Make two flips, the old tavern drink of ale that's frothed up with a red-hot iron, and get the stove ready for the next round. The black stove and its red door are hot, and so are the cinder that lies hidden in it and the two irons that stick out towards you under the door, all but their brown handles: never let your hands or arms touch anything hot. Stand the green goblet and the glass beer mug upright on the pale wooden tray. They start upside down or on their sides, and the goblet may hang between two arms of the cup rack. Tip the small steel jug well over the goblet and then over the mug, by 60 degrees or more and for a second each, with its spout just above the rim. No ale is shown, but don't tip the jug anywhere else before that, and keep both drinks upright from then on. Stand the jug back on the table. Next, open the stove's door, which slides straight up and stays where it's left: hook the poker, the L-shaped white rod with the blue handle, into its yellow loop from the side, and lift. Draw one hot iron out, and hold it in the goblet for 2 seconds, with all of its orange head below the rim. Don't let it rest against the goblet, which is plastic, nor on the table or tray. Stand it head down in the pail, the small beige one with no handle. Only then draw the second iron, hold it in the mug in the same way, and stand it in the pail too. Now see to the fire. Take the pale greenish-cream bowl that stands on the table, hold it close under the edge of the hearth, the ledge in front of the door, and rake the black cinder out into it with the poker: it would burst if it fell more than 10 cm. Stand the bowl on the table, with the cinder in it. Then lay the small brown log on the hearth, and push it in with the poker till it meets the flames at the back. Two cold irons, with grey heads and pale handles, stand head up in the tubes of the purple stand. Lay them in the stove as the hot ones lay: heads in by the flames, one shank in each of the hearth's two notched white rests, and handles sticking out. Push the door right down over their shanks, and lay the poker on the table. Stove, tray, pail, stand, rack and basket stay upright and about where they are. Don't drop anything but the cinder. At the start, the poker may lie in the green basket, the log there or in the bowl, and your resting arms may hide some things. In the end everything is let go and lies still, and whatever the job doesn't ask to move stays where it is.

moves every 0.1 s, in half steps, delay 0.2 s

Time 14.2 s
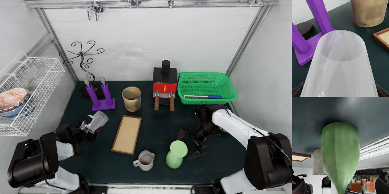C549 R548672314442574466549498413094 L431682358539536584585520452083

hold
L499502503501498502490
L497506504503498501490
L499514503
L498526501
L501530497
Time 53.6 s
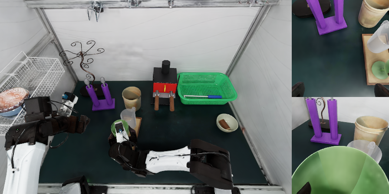C549 R472660338468528591594501533079 L431633337514574566598498481093

R501492502
R500492500
R500494500
hold
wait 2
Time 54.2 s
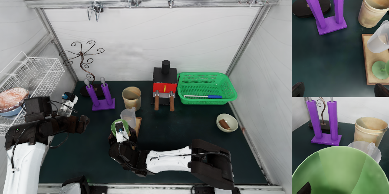C549 R472658338468527591594502533079 L431633337514574566598498481093

hold
R503504501503502501490
R503508501507502501490
R502520499507502501490
R502534499
R499540498503500496490
R496544497501498493490
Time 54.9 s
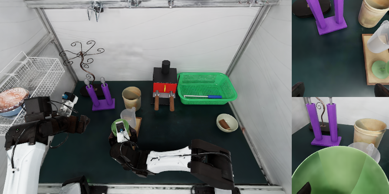C549 R472658338468525591595505532079 L431633337514574566598498481093

R496544497500498491490
R496540497500498491490
R496538497500498491490
R496538497500498491490
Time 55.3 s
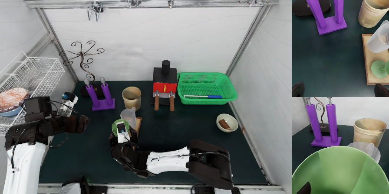C549 R472659338468524592595506532079 L431633337514574566598498481093

R496538497499498489516
R498538496499498489516
R498534496500498491514
R500522496499498494500
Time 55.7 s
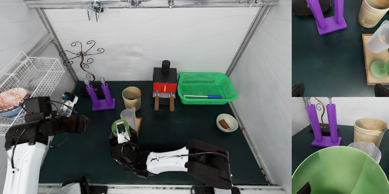C549 R472661339468524592595505532092 L431633337514574566598498481093

R498512496
hold
hold
hold
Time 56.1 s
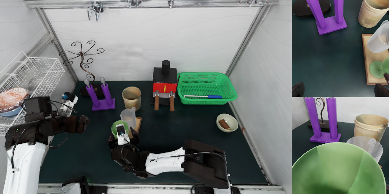C549 R472663338468525591594502533093 L431633337514574566598498481093

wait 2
R501502493499502498500
R504502485
R509500473499504498500
R518494467499506498500
R526490466500508500500 L511504495500510504500
R530480466501508502500 L520510491497518508500
R538464458501508506500 L540514481497534512500
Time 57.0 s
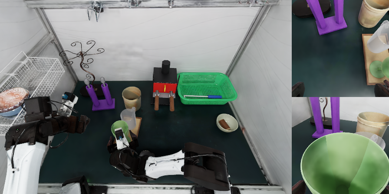C549 R472666332467527591594498534093 L431633337514574566598498481093

R540454450502510508500 L556518473497548517500
R538456444500508509500 L575522467499564521500
R536462445499504507500 L588528461498576523500
R553482472491502500500 L594530460500584524500
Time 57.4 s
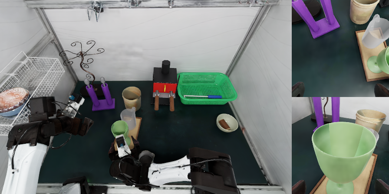C549 R475663323467527591594499534093 L438634335522575563592506461093

R571492495484502494500 L596530459502586523500
R602502524474504488500 L595528462509588523500
R623510539465504483500 L596526463512590521500
R647518558461510479500 L593526462514590520500
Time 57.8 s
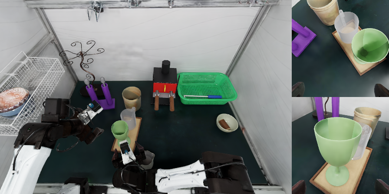C549 R483662318466533588593497537093 L454637329539576552564518426093

R655522561458510473500 L593524462517590516500
R660526557458510471500 L595528462516588515500
R660530552458510471500 L596532459515588513500
R659532546457510470500 L598536455512586512500
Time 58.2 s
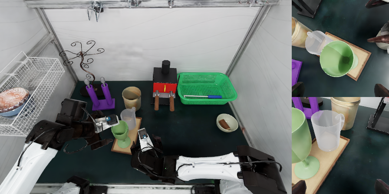C549 R506663330477551583595494530093 L468640321552578536522529407093

R658532540457506470500 L598542451509584509500
R658526538459506471500 L594550451504576509500
R657520536460504472500 L589554449501570506500
R654520535461502474500 L571558458495548509500
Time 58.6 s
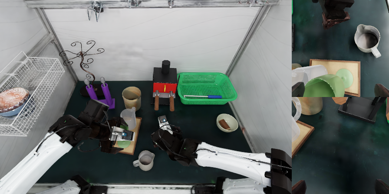C549 R536666342495569572597486520093 L485647313558581511473532409093

R655520533462502476500 L556562464488530512500
R652514532466500481500 L535560472478504515500
R648502536471498485500 L521560479473484517500
R647496543474496492500 L503562488468462522500
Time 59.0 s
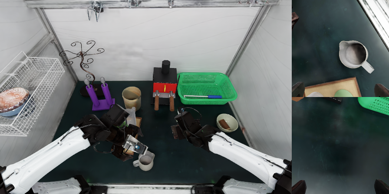C549 R561671349510580559597478514093 L494655308554584498456526414093

R647496548479496497500 L492564493463446524500
R640504547482498504500 L489562496466444523500
R629506543485498510500 L490558498472450520500
R604504537491498513500 L492546493478466515500
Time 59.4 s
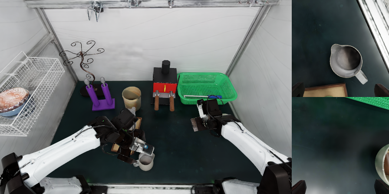C549 R589672357517587547597477508093 L496662307547588495471510405093

R585502530493498514500 L493536490484478512500
R553500519497498512500 L493526490488488508500
R535498512500500509500 L493520490492492506500
R515492504501500506500 L491518491494496507500
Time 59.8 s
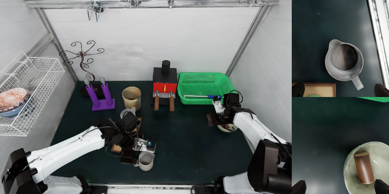C549 R607675362515590541598481504093 L496666307544589494483502401093

R506488504 L491516491494496507500
R504486505 L491516491494498507500
R505486502 L489516492494498507500
R505488502 L489514492496498506500
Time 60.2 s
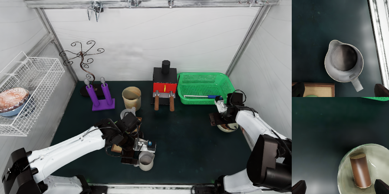C549 R608675362514590541598483505093 L496667307544589494484501401093

R505488502 L492510493495498504500
R503490501 L496504495
R500494500 L496500497
hold
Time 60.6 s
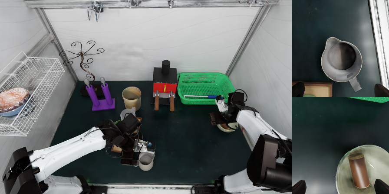C549 R608674363513590542599484505093 L496668306543590493485499401093

hold
hold
hold
hold
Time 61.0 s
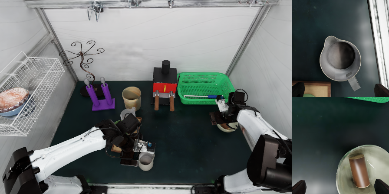C549 R608674363512590541599484505093 L495669306542591492486498401093

hold
L511508504504500498500
L520518508505498497500
L530542508505498497500
L537560504505498497500
L537564503503498496500
L535556503505498496500
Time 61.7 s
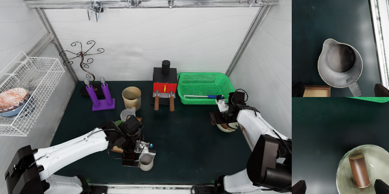C549 R608674363512590541599484505093 L498674305541591492485498401093

L532536507506498493500
L528524509506498493500
L522516509506500495500
L516514506
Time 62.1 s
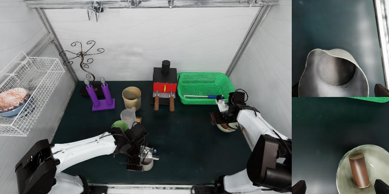C549 R608674363512590541599484505093 L501682304541591491485497401093

L509510505
L506506504
L504504505
L504504505
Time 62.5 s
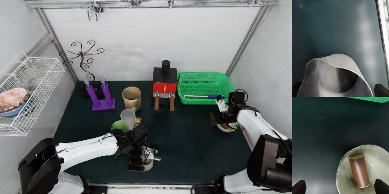C549 R608674363512590541599484505093 L502683304542591492485498401093

L502504504
L502504504
L501504502
hold
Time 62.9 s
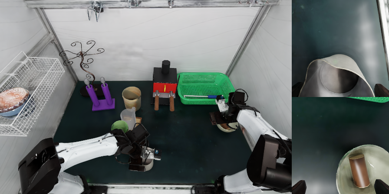C549 R608674363512590541599484505093 L503684304542590492485499401093

hold
hold
hold
hold
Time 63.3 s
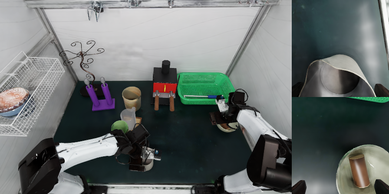C549 R608674363512590541599484505093 L503684304542590493485500401093

hold
L500500500498500501460
L500500500498500501460
L500500500498500501460
L500500500498500501460
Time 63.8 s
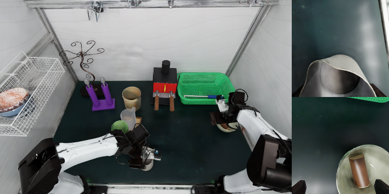C549 R608674363512590541599484505093 L503684304542590493485500401072

L500500500498500501460
L500500500498500501460
L496488495496500502490
L491474491495502504490
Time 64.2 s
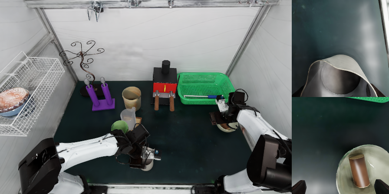C549 R608674363512590541599484505093 L503684305542590493485500401072

L492450493495500504490
L496428497
L501416506500486500490
L498414510503476501490
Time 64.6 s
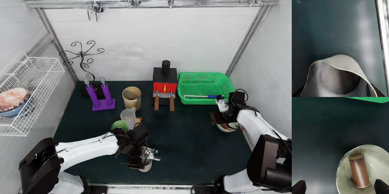C549 R608674363512590541599484505093 L501681303538592490485495401072

L489424514502452508490
L484430518500432513490
L482436522498412514490
L482436526501400515490
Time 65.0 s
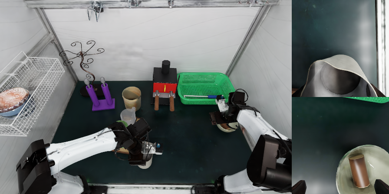C549 R608674363512590541599484505093 L502672306534594495503494400072

L482438531503392512490
L481440534507386510490
L479448534511384508490
L476456534511382508490
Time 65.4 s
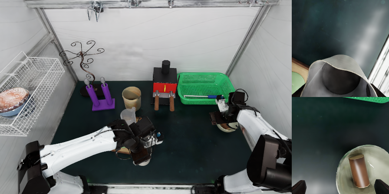C549 R608674363512590541599484505093 L502664309525596509548495413072

L476460534512382507490
L472460533513382505490
L472458533517382503490
L469458532520382504490
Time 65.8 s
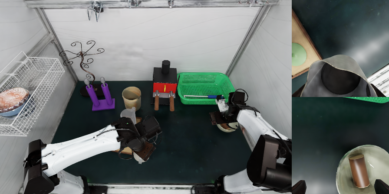C549 R608674363512590541599484505093 L501660314511597521587501450072

L469458532523384502490
L466458532525384501490
L464460531526394499490
L464460532525404497490
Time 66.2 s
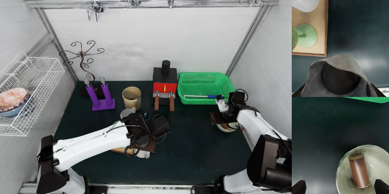C549 R608674363512590541599484505093 L500656319496596528600503503072

L469464524519424493490
L475466518513438490490
L475472517509460491490
L472476520506474495490
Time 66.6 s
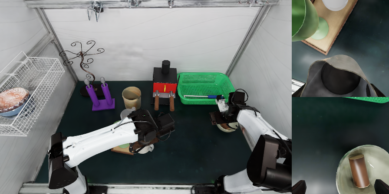C549 R608674363512590541599484505093 L498653323489595531591497542072

L474482515506486499490
L479482508504492500490
L484482503505496502490
L484482503505498502490
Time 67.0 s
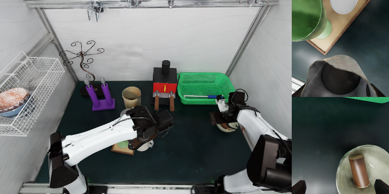C549 R608674363512590541599484505093 L497652325488595530586494551072

L484482503505498502490
L484482503505498502490
L485482505505498502490
L487482506507498501490
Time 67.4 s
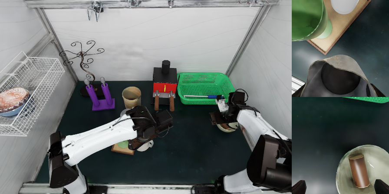C549 R608674363512590541599484505093 L496652324488595530586495551072

L490484507506498499490
L494486505
L497492504
hold
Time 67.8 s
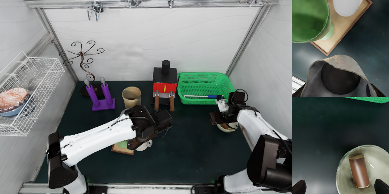C549 R608674363512590541599484505093 L495650325487594531585494552072

hold
hold
hold
L505502497493504490490
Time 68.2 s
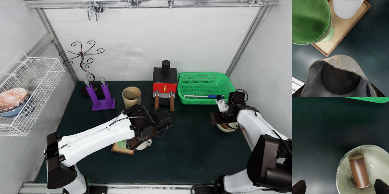C549 R608674363512590541599484505093 L494649325487594532585494552072

L511504495485508483490
L510496493475510466490
L509492491466514452490
L506486490461516441490
L509482491459518433490
L515480490458520427490
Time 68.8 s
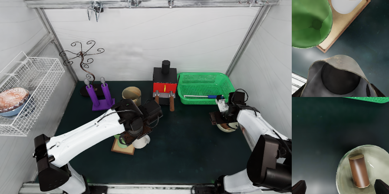C549 R608674363512590541599484505093 L491647327505598522582484555072

L522480490459520424490
L521480488459520422490
L520480486456522421490
L515478490460520421490
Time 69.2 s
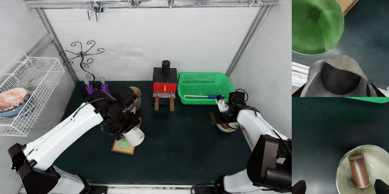C549 R608674363512590541599484505093 L486644329534594504574471560072

L513474494462518421490
L512478497468514429490
L511482499470512437490
L515490499477510451490
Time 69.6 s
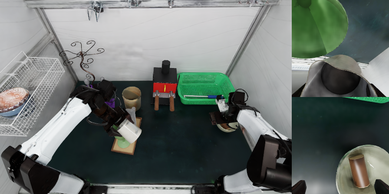C549 R608674363512590541599484505093 L481642331560579490564460566072

L516492501484508461490
L521492497488506470490
L522492494491506476490
L523494493490504478490
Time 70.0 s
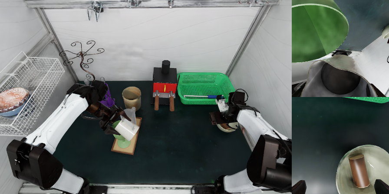C549 R608674363512590541599484505093 L480641333569570485559456567072

L522496494489504481490
L522498494489504481490
L522498494489504481490
L520496495490502483490
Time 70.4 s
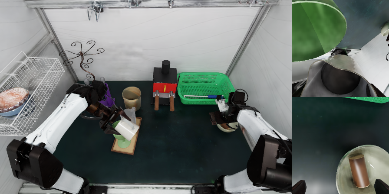C549 R608674363512590541599484505093 L480641333571569484559455567072

L516492497493502486490
L511490499498500490490
L507492501499500494490
L504496500
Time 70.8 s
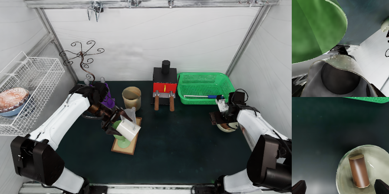C549 R608674363512590541599484505093 L482641332574564480557455568072

hold
hold
hold
hold
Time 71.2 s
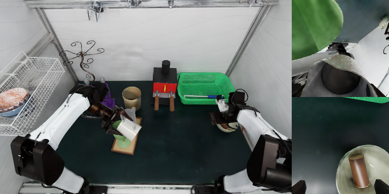C549 R608674363512590541599484505093 L483641332575563480556454569072

L499506507505496511490
L498512510510494522490
L501516511518490538490
L503514507529490551490
L506508504538490562490
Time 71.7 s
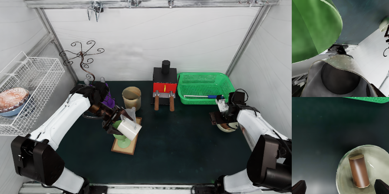C549 R608674363512590541599484505093 L483643333571567481559457569072

L505502506547488566490
L500502509549486570490
L492506511548484573490
L486504518550482573490
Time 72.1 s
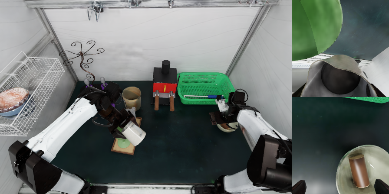C549 R608674363512590541599484505093 L489645328548587490573466560072

L484504523554482572490
L488508526553484570490
L488510526553484570490
L492506526550486563490
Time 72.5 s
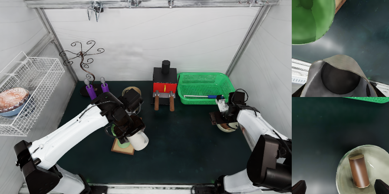C549 R608674363512590541599484505093 L492647324519598508582480554072

L494500525547490557490
L501494535544492541490
L511492546541496529490
L518500576537498522490
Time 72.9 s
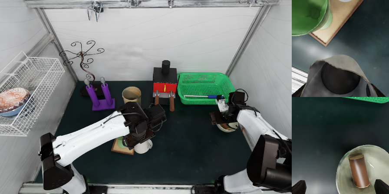C549 R608674363512590541599484505093 L497652322493597522586494551072

L527508598535502519490
L524528626527502514490
L520540644520502508490
L506536639512502503490
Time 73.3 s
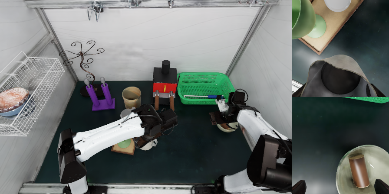C549 R608674363512590541599484505093 L503657330486595529586497550072

L499528624510504498490
L497506583503506488490
L497490555499508479490
L498472534490508465490
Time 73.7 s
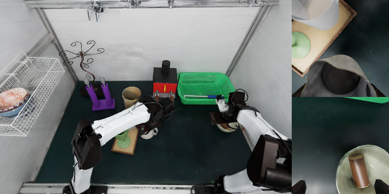C549 R608674363512590541599484505093 L502666348487596526585497553072

L494462525484508452490
L485450520480508443490
L482440518479506437490
L485442511477506433490
